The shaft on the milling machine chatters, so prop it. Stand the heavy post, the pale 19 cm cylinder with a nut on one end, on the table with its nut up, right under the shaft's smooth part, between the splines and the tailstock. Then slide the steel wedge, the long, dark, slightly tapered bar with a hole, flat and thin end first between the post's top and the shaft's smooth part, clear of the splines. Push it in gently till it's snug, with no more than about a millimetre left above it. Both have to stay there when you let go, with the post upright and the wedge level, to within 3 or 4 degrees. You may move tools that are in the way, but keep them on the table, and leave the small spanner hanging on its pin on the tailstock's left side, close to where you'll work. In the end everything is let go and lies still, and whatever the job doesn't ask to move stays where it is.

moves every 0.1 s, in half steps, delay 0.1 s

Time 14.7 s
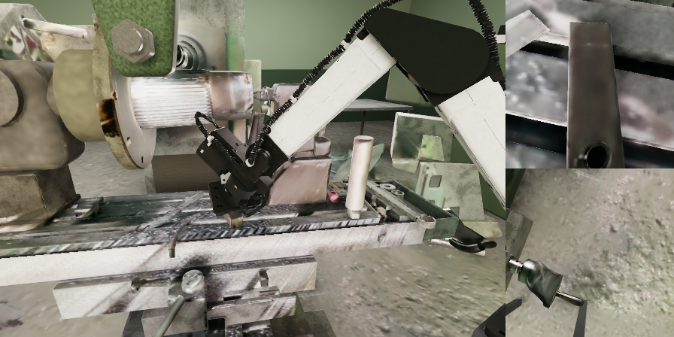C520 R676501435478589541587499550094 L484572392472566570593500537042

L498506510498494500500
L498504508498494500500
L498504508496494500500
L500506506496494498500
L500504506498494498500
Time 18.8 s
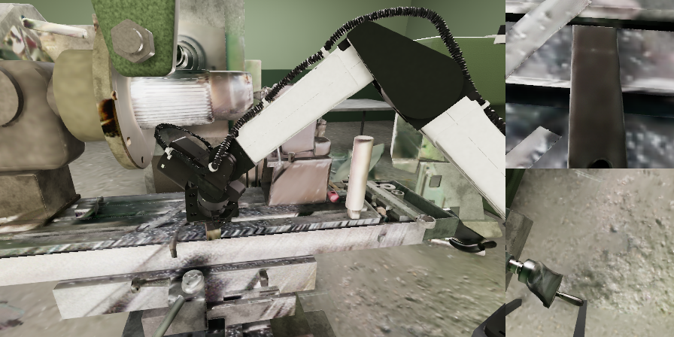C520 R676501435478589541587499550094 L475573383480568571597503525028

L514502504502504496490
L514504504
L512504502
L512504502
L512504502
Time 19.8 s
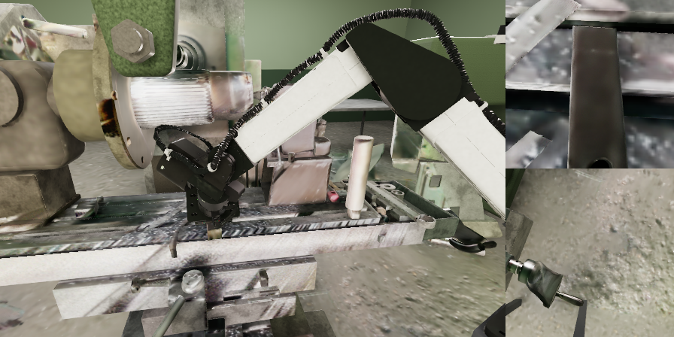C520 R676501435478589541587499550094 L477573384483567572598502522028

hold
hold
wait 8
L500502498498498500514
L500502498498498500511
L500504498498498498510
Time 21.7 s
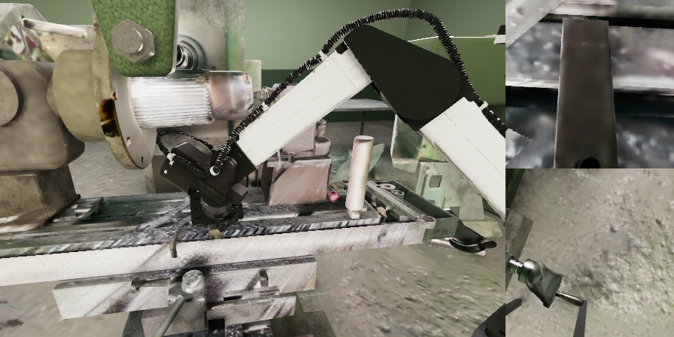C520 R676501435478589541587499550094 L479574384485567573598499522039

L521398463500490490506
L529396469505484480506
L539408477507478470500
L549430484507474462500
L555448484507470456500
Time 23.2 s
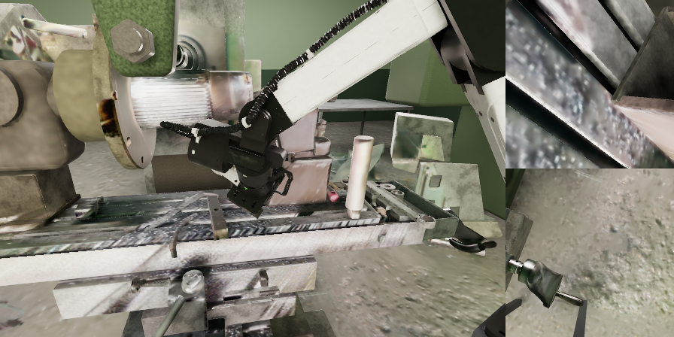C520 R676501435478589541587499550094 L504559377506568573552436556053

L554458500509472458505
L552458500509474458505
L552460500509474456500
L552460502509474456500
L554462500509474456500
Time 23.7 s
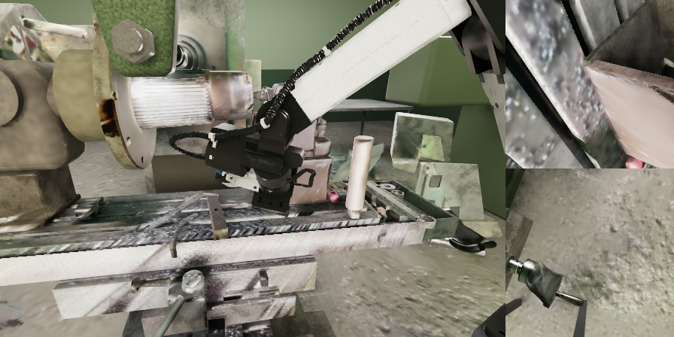C520 R676501435478589541587499550094 L515558377514563576517423561057

L554460500509474456500
L552460502509474456505
L550458502509474456505
L550460502507474456500
L548460500509474456500
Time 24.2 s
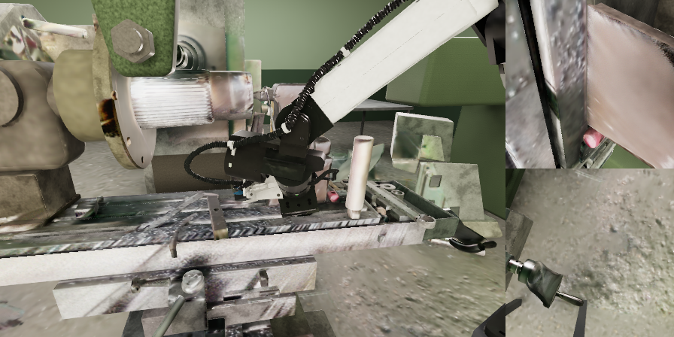C520 R676501435478589541587499550094 L525556377520558579485422560062

L546460500509474456500
L544460499509474458500
L540460499509474458505
L538458499509474460505
L536460499511474460500
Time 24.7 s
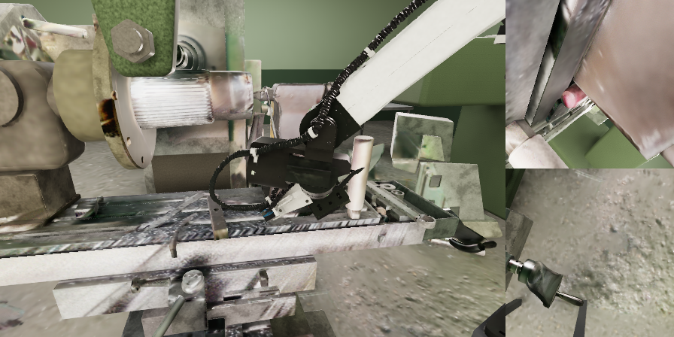C520 R676501435478589541587499550094 L535554376524550583450433555065

L534460497511474462500
L534460497511476460500
L532460495511476460500
L532462493511476460505
L532464491509476460505
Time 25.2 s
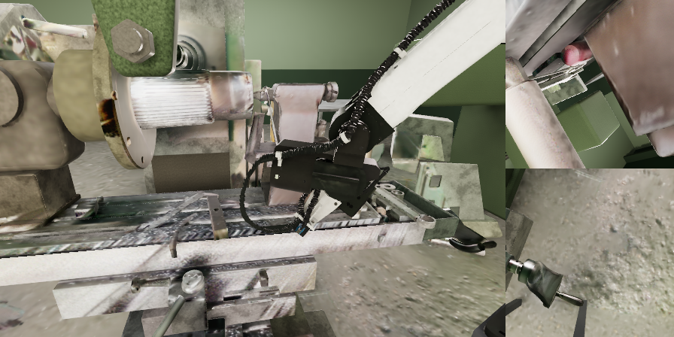C520 R676501435478589541587499550094 L544551375525541588424453544067

L532464491509476458500
L530464491509476458500
L516468493511482474500
L512470490511482476500
L510472490511484478500
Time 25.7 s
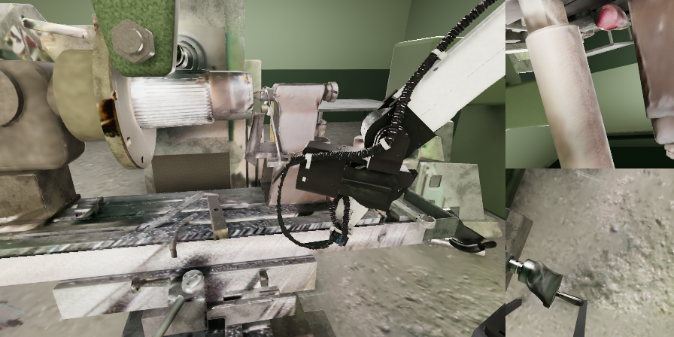C520 R676501435478589541587499550094 L552548374525533591409477533070

L512476488509484478500
L506476492508488486500
L504478492508490490505
L504478492508490490505
L508480490508488490500
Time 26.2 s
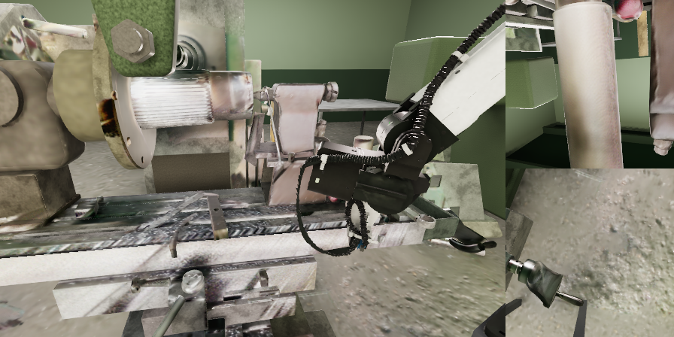C520 R676501435478589541587499550094 L556546373524528593404492527074

L510480488508488488500
L506480490508490490500
L498480492508492496500
L496482494508494502500
L496484494508496506500
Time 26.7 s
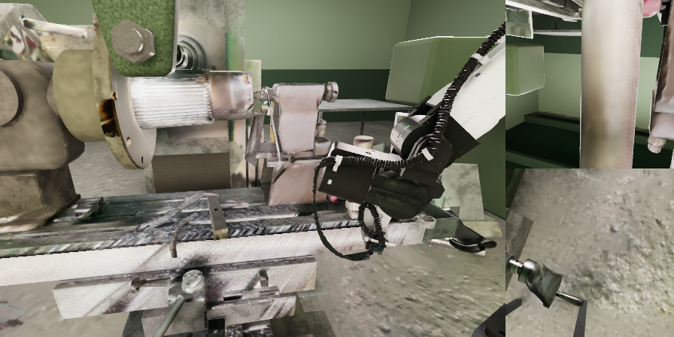C520 R676501435478589541587499550094 L558546372522525594402504522075

L494484496508496508500
L494486496508496510500
L494486496506496510500
L496488496506498510500
L496492498504500506500
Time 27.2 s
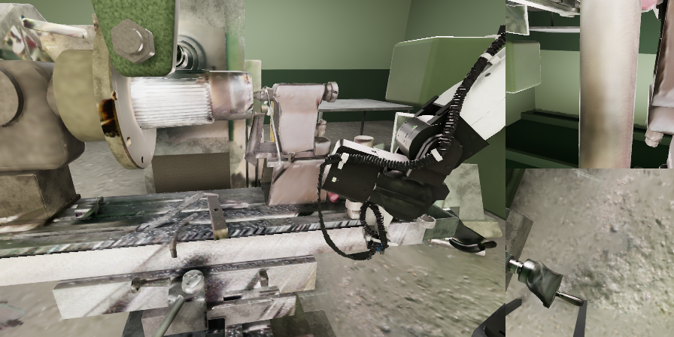C520 R676501435478589541587499550094 L558544371520524595402501520075

hold
hold
hold
hold
L497508524506512500500
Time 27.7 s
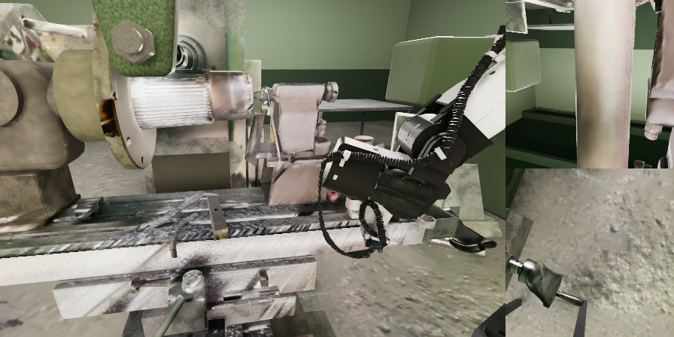C520 R676501435478589541587499550094 L558544371520523595402500520075

L496516550512524500500
L500520566514532498493
L500512570516532501493
L496498554516524505500
L499496544514520502495
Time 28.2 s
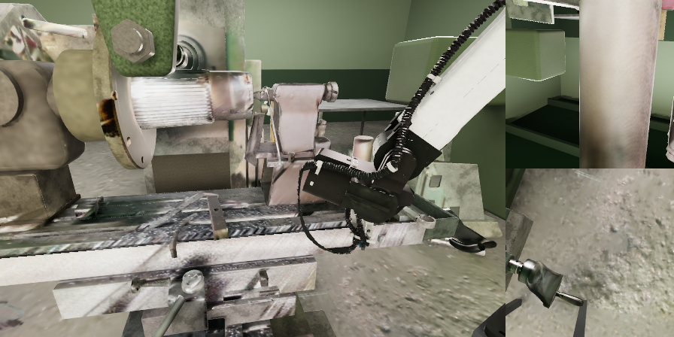C520 R676501435478589541587499550094 L559548379534517592406501534069

L503496538512518498495
L507500536510516496500
L507500530508514498500
L505500528506512498495
L503502526504512496495
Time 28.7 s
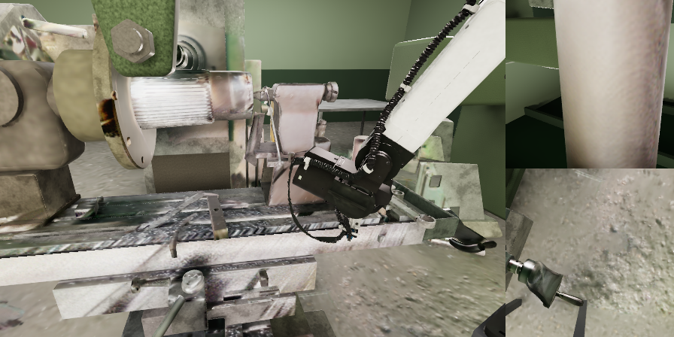C520 R676501435478589541587499550094 L561548385544511589410498544062

L505502526504512494500
L505502526502512494500
L509502522502510494500
L505502518502508496500
L502502514
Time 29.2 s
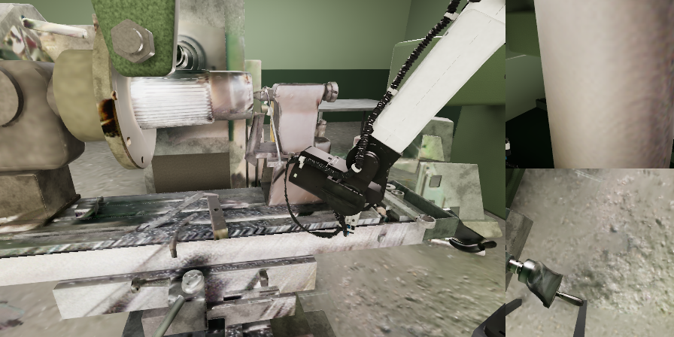C520 R676501435478589541587499550094 L562547388549508587413497549060

L500506510
L500506510498502494500
L502506508496502494500
L502506508496502494500
L504508506496502494500
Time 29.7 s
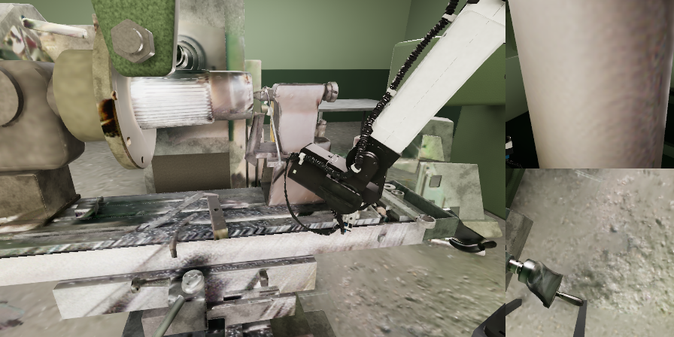C520 R676501435478589541587499550094 L561547389549507587413496549060

L502506504
hold
hold
hold
L500500500500500502460
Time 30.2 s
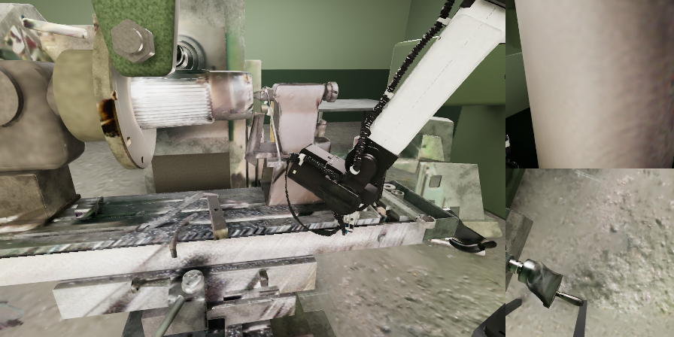C520 R676501435478589541587499550094 L562548390550507586413500550060

L500500500500500502460
L502500500500500502460
L502500500500500500463
L502500500500500500463
L502500500500500502463
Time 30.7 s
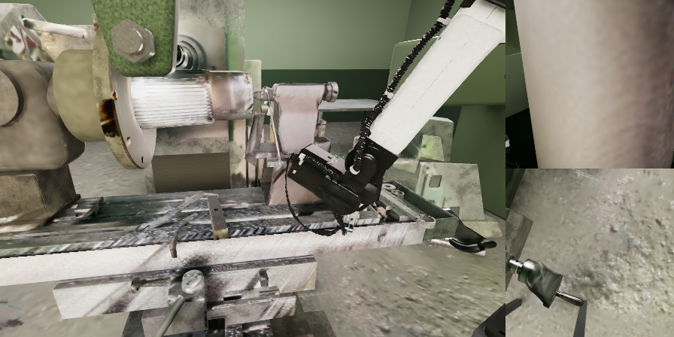C520 R676501435478589541587499550094 L562548390550507587413500550037

L504480502504504500490
L506458506506506498490
L506458506506506498490
L504460506506506498490
L504460504508506500490
L504460502510506500490
L504460500510506498490
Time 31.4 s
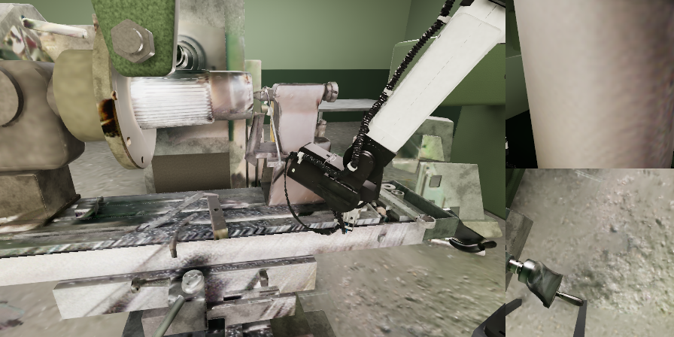C520 R676501435478589541587499550094 L562548391550509586414501550037

L504460500510506498490
L502460500512504498490
L502460498514504496490
L502460498516504497490
L502460498516504497490
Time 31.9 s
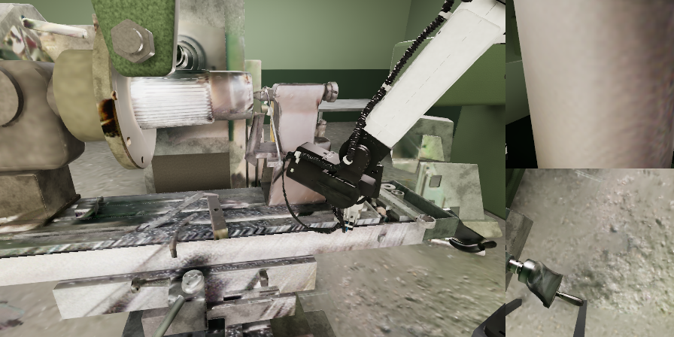C520 R676501435478589541587499550094 L562548391550512586414502551037

L502462498518504497490
L502462498518506497490
L504462500520506497490
L504462500520506495490
L500458496526504511490
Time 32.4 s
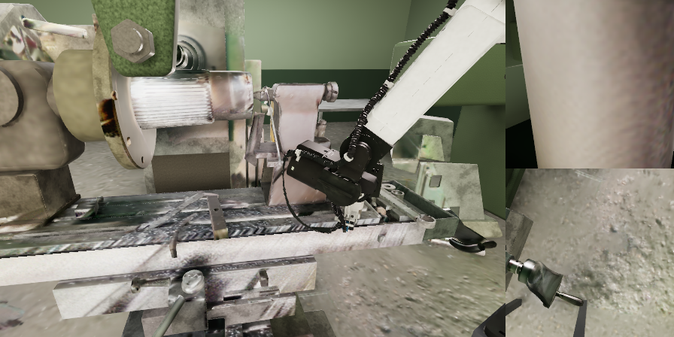C520 R676501435478589541587499550094 L562548391550514586413502550037

L494452490529502525490
L492450488533500537490
L491446484539500543490
L491444484540502547490
L493446484542504551490
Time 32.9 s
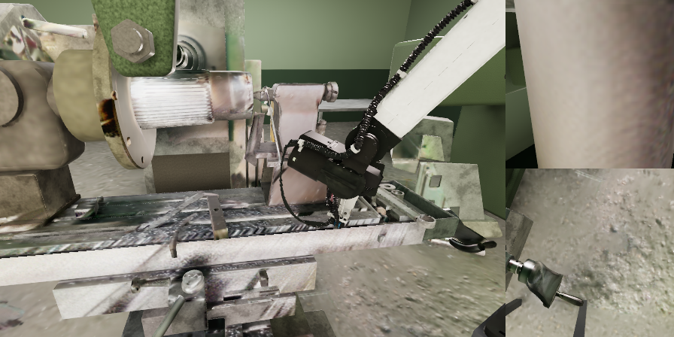C520 R676501435478589541587499550094 L559547389543522588413486547037

L488450488542506555490
L486456488540504557490
L482462489538502561490
L478464489536502565490
L472466493536500571490
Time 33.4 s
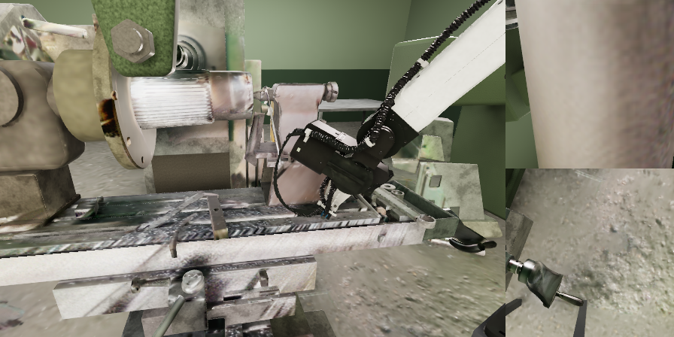C520 R676501435478589541587499550094 L556543386537521591419459542037

L464466495534500575490
L460470495531498579490
L456472497529498581490
L454474496527496585490
L452476498527496587490
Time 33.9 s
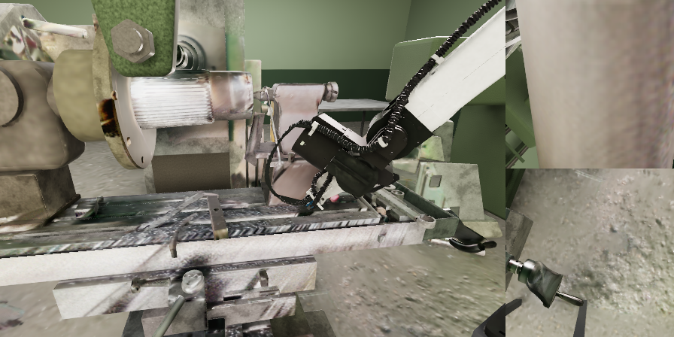C520 R676501435478589541587499550094 L552541384530521593433435536037

L448474500525496591490
L444472500525496593490
L440470502525496597490
L438468502525496599490
L436470502523496599490
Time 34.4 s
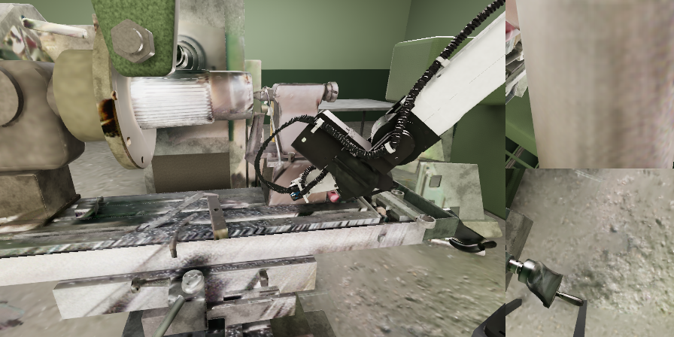C520 R676501435478589541587499550094 L547541383521522595455416530037

L434470504523496601490
L432470504521494603490
L428474504521494603490
L426476506519492603490
L420478505517492603490
